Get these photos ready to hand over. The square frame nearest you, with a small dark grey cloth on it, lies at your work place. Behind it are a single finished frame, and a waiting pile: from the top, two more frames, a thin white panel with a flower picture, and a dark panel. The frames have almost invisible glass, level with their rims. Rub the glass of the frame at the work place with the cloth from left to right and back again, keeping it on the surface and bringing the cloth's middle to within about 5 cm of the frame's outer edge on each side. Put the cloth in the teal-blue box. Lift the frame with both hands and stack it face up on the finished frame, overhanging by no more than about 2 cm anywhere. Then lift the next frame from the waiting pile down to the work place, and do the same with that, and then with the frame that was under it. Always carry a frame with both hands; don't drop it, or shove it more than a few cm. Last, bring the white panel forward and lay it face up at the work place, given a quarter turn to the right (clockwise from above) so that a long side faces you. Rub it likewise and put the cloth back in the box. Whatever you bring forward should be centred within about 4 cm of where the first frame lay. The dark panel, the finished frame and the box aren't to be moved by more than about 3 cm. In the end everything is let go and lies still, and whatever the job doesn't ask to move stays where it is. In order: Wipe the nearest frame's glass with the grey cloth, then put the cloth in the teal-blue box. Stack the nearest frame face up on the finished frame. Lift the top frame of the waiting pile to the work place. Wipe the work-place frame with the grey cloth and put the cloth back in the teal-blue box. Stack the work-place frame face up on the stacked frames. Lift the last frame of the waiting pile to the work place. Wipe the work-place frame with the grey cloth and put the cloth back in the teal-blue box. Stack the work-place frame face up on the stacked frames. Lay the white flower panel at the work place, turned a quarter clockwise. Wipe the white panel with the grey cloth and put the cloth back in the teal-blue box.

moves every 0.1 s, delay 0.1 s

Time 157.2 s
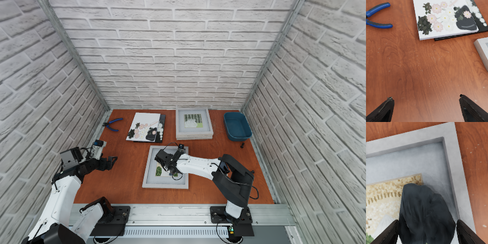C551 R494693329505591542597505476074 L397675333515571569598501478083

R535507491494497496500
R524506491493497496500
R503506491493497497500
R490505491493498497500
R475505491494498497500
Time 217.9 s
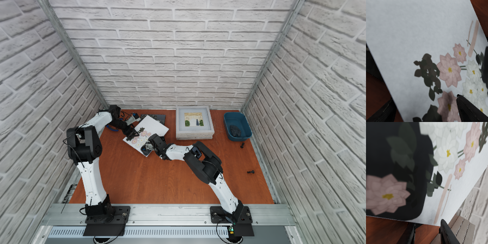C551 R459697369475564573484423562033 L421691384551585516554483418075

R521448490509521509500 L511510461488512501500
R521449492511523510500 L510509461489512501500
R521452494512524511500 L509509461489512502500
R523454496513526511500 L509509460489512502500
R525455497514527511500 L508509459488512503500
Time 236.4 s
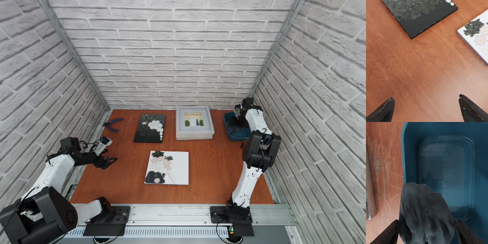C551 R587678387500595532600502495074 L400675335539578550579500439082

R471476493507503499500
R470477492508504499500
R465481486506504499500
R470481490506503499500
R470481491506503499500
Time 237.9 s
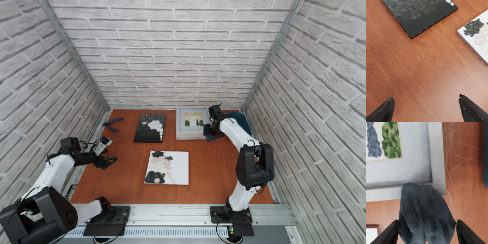C551 R545675370503594533600500492074 L400675335539578550579500439082

R471487488505504500500
R473487487505505501500
R473487485504506500500
R468488481504505500500
R474488484504504500500
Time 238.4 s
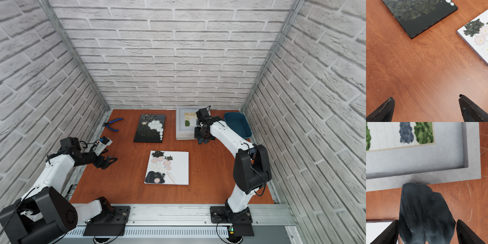C551 R531675365503594534600500490074 L400675335539578550579500439082

R475488484503505500500
R476488483503506500500
R469488481503506500500
R473488486504505500500
R474487488504505500500
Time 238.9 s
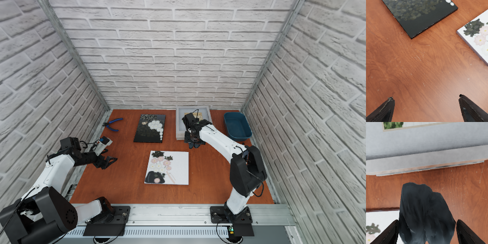C551 R516674358503594534599500489074 L400675335539578550579500439082

R473489489503506500500
R467492486503506499500
R473495488502504499500
R475497487501505499500
R475496488501506499500
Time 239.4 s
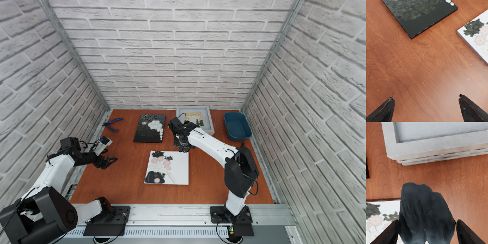C551 R502673352503593536599502488074 L400675335539578550579500439082

R468494487502506499500
R473495487502504499500
R475498486502504498500
R476499487502505498500
R469500486502505498500
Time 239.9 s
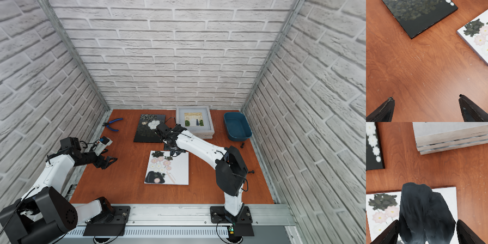C551 R489673346503594535599502485074 L400675335539578550579500439082

R474500488502504498500
R476502487502505498500
R477504488502505498500
R471506486502505498500
R477505488502504498500
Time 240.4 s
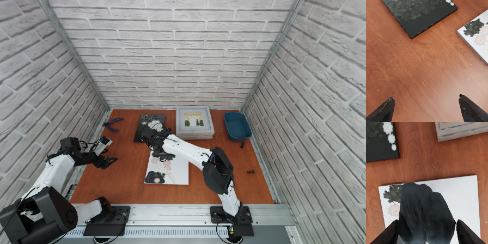C551 R475675341504594535599502483074 L400675335539578550579500439082

R477508487502504498500
R478510488502504497500
R472512488503504498500
R478510489503503497500
R480514489502503497500
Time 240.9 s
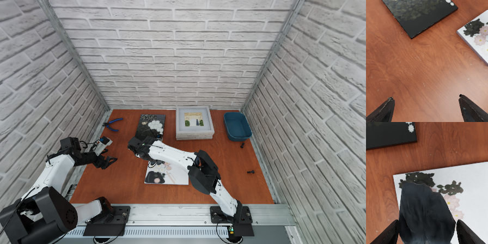C551 R462681335504594535598503481074 L400675335539578550579500439082

R481515490502504497500
R479517491503504498500
R485515492503503497500
R492515493502502497500
R497513498503502497500
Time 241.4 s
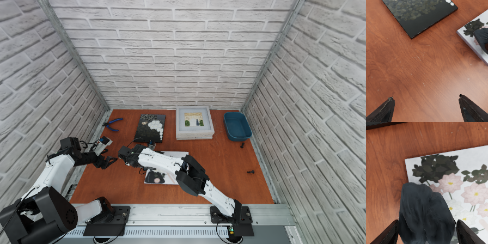C551 R452689330505594535598502479074 L400675335539578550579500439082

R498512501503502498500
R498512502503502498500
R497510501503501499500
R498508501503501499500
R499507501503500499500
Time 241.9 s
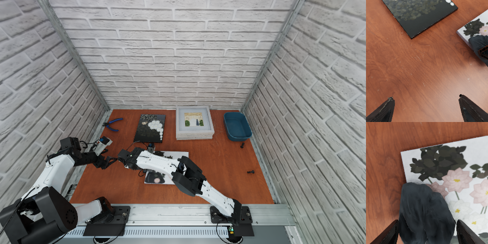C551 R451695329507594534597501477074 L400675335539578550579500439082

R501509501503500498500
R503512500503500497500
R504513500503500496500
R505510500502500496500
R505507500502500496500
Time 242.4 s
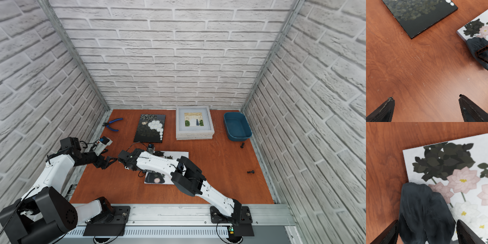C551 R450696330505594535597503477074 L400675335539578550579500439082

R505507500502500497500
R505507500502500497500
R505507500502500497500
R505507500501500497500
R505506500
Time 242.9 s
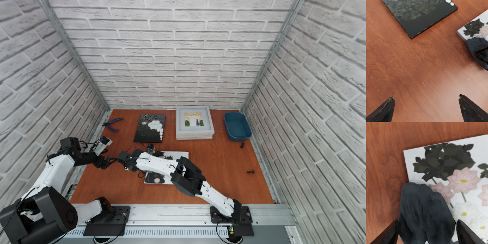C551 R450697330506593537597503478074 L400675335539578550579500439082

R505506500
R505506500
R516505500
R526505500
R540506500
R550507498498500495500
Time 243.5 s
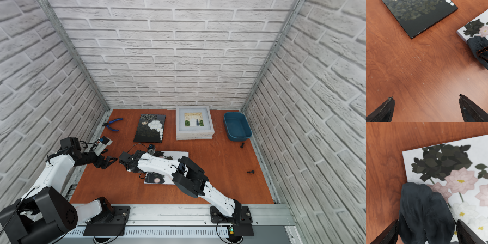C551 R452696329503592539597506478074 L400675335539578550579500439082

R554508500497500495500
R554508501497500495500
R554508500497500495500
R553508499497499495500
R554508498497499495500
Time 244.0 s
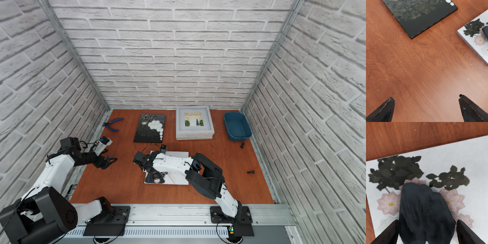C551 R469696329504592540597506477074 L400675335539578550579500439082

R555508497497498494500
R555508496496498494500
R556508496496498494500
R557508495495498494500
R555508494495498494500
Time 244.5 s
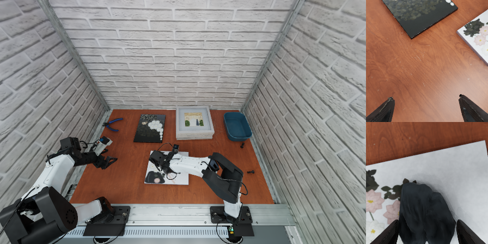C551 R487696330504591541597507476074 L400675335539578550579500439082

R551508493495498495500
R546508492495498495500
R533508492494498495500
R522507491494498495500
R502507491494497496500
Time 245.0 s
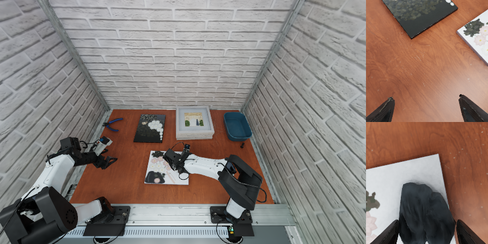C551 R501696330505591542597506476074 L400675335539578550579500439082

R489506491495498496500
R475506492495498496500
R463505492495498497500
R452504492496499501500
R453504491495500501500
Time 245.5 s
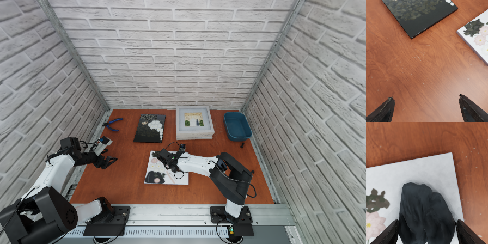C551 R494697331509591541597500477074 L400675335539578550579500439082

R454504491495500501500
R454504491495501501500
R469504491495500501500
R469504491495500501500
R466504491495501501500
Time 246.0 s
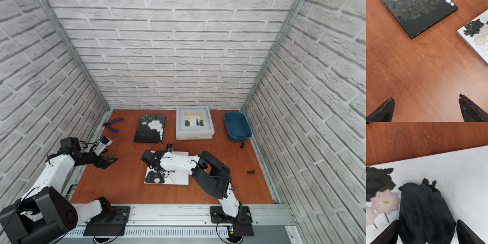C551 R477697331509591541598500478074 L400675335539578550579500439082

R455504492496500501500
R452504490496500501500
R453504490496500500500
R455504492496501500500
R460504492496501500500
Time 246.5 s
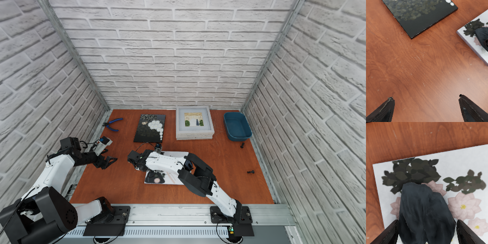C551 R459697332508591540598501478074 L400675335539578550579500439082

R466504491496501500500
R480504490496501499500
R492505490496501498500
R501492491496500498500
R503478491496500499500
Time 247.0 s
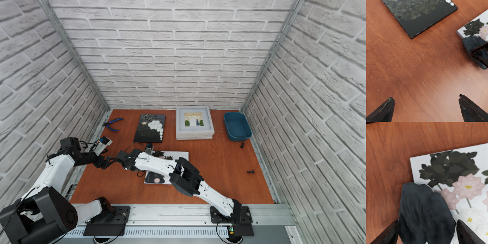C551 R448696332507591540597502477074 L400675335539578550579500439082

R517466499497499499500
R531457507
R543458513498498499500
R544453520500497502500
R540454524501497505500
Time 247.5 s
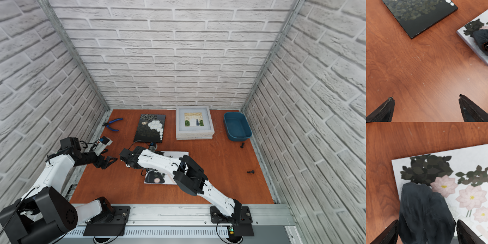C551 R457691332512593536597496477074 L400675335539578550579500439082

R524464516502496505500
R521470514502495504500
R523473513501494504500
R532471515501495503500
R525469515502496504500
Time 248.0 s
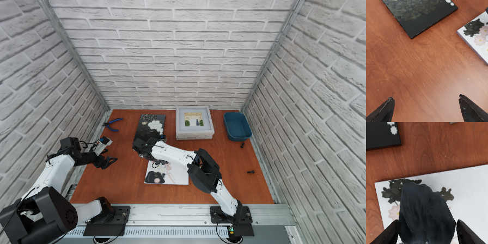C551 R471685338511593535598496479074 L400675335539578550579500439082

R526467518503496505500
R527469517502495505500
R534472516501494503500
R525473513502495504500
R526474515502495504500
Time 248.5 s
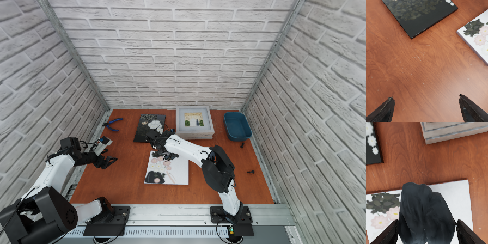C551 R485679344510593535598496480074 L400675335539578550579500439082

R528475516502495504500
R533476516502494503500
R526477514503495504500
R526477515503495504500
R528478516503494504500
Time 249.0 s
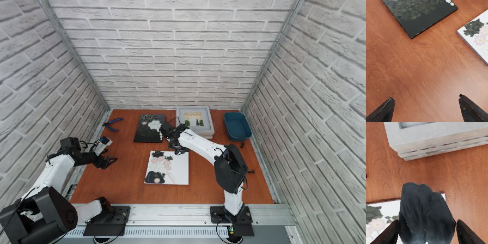C551 R498676350510593535598496481074 L400675335539578550579500439082

R532479517503494503500
R526479514503495503500
R526480516504495504500
R527481516503494504500
R533482517503493504500
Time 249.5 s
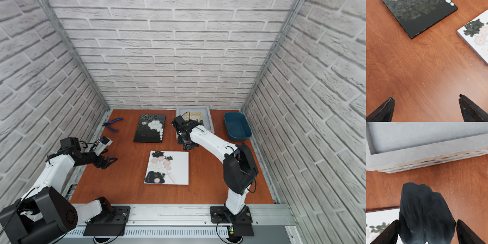C551 R511675356509594534599496483074 L400675335539578550579500439082

R525482515504494504500
R526482515504494503500
R526482516504493503500
R529483518504493503500
R526483516505494503500
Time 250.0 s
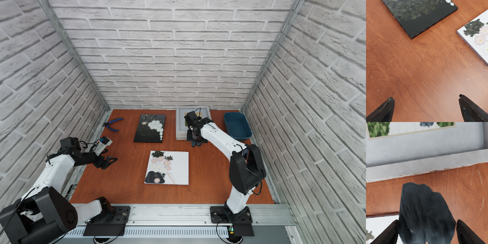C551 R524675361508594533599497486074 L400675335539578550579500439082

R521482513505494503500
R515481511505494504500
R512481511505494504500
R512481510506495504500
R511481510506496503500
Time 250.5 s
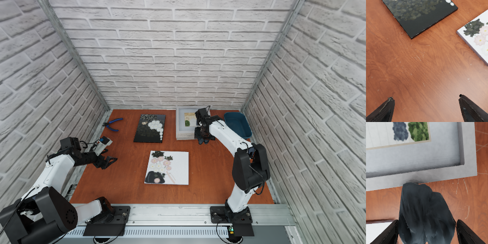C551 R534675365507594532599497488074 L400675335539578550579500439082

R507481509506496503500
R505481508506496503500
R504481508506496503500
R505481508506496503500
R506481508505497503500
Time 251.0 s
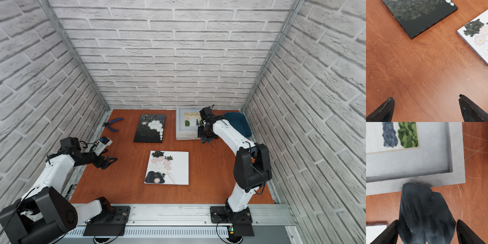C551 R538675367506594533599497489074 L400675335539578550579500439082

R503481507505497503500
R500481506506497503500
R498481506506497503500
R497481506506498503500
R497481506506498503500
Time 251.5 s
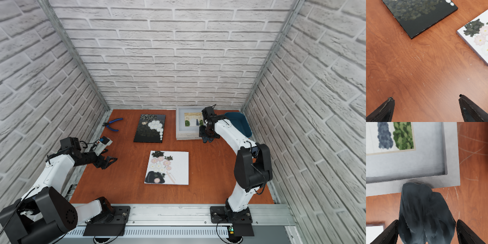C551 R540675368506594533599497490074 L400675335539578550579500439082

R497481506506498503500
R498481505506498503500
R499484505505499503500
R499489504503500502500
R499496503
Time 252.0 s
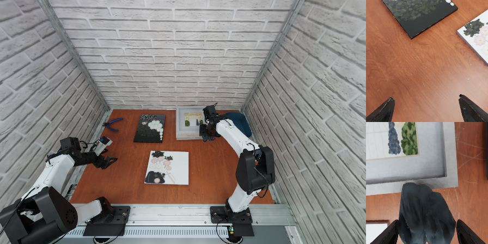C551 R540671369503593537600500492074 L400675335539578550579500439082

hold
R499503500
R500503500
R500503500
R500503500
R500503500
R500503499
R500504499
R500504499
R501504499
R501504499
R501503499
R500502499
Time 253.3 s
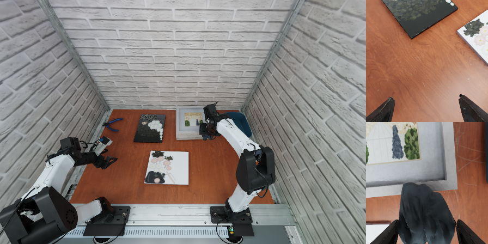C551 R539670369502593538600501492074 L400675335539578550579500439082

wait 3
R510501504
R518501508500499499500
R530501513
R537500518501497499500
R538499519501495500500
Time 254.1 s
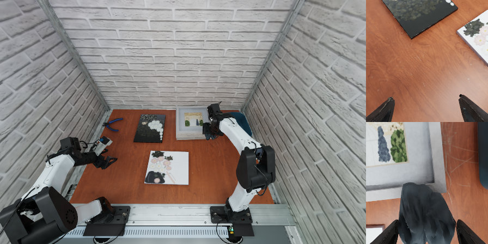C551 R546671371504593536599500490074 L400675335539578550579500439082

R537499520501494500500
R535499520502493500500
R534499520502492500500
R523499515501493500500
R524499516501493500500
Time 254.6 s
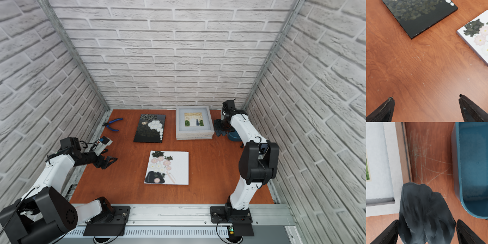C551 R564671378504593536600500490074 L400675335539578550579500439082

R527499516501493500500
R532500517500493500500
R526501513500495500500
R527501512500495500500
R527502512499494501500
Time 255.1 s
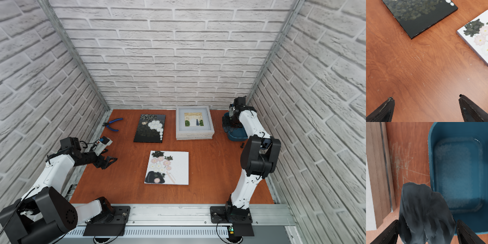C551 R578672385504593537600499493074 L400675335539578550579500439082

R531501516500493501500
R525501512500494501500
R527503509499495501500
R526503511499494501500
R528503515499494501500
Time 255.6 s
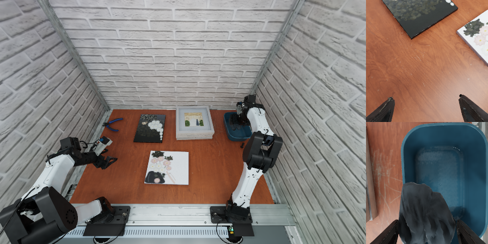C551 R591672391503593538600499495074 L400675335539578550579500439082

R523516512499494501500
R520528507498495501500
R508540502498495502500
R501544503500495502500
R497542503501496501500
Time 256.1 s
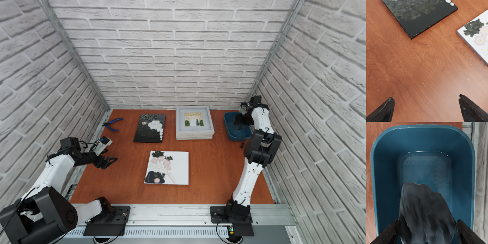C551 R601679394502593536600499498074 L400675335539578550579500439082

R497529505502497501500
R498521509504497500500
R499518509504498500500
R498520506503498501500
R497521503
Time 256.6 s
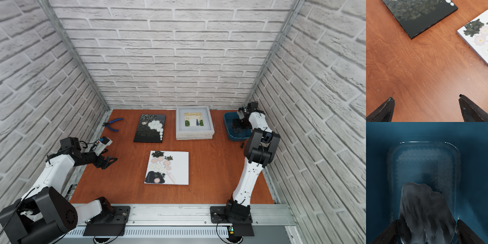C551 R601689394502593536600499498074 L400675335539578550579500439082

R497520502
R496515502
R496514502
R496514502
R496516500
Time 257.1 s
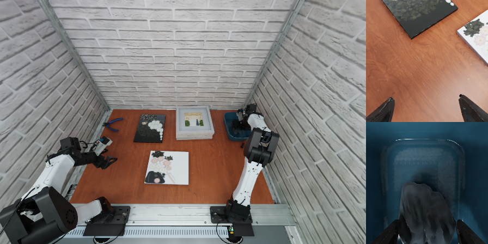C551 R601693395502593537600499499074 L400675335539578550579500439082

R496518500
R495516499
R495512500
R495509500
R496508500500498501514
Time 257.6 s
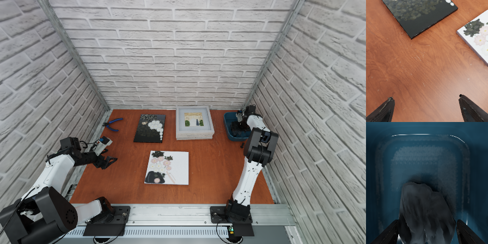C551 R601696395502593537600499499074 L400675335539578550579500439082

R496508499500498501513
R496508499499498502508
R497507498
R497506498
R498503499
